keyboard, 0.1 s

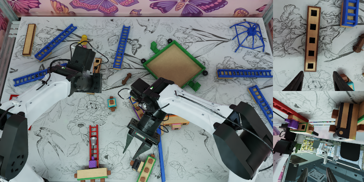R -21 736 118, -52 51 -69, 85 19 -50, 31. L -166 799 378, 10 92 37, 99 -7 -7, 54. Camera 866, 0 92 40, 100 0 0

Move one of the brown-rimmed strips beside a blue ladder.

L> f9 w7
